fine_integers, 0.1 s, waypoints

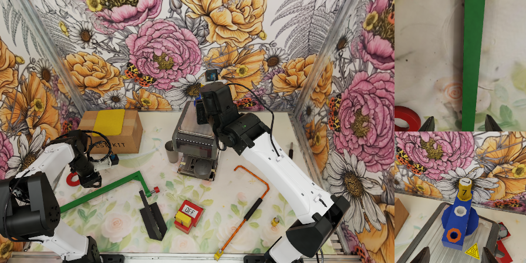R 389 -79 405, 89 16 -42, 18 -98 0, 49. L 282 359 85, 4 -3 -100, -86 -51 -2, 49. Camera -124 -52 883, 64 1 -77, 1 -100 -1
38863,-7919,40493,-25553,-2237,-16392,4927,28192,35905,8528,27250,-15487,729,4921

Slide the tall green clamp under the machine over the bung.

38863,-7919,40493,-25553,-2237,-16392,4942,26700,36300,6788,27001,-15357,-357,5026
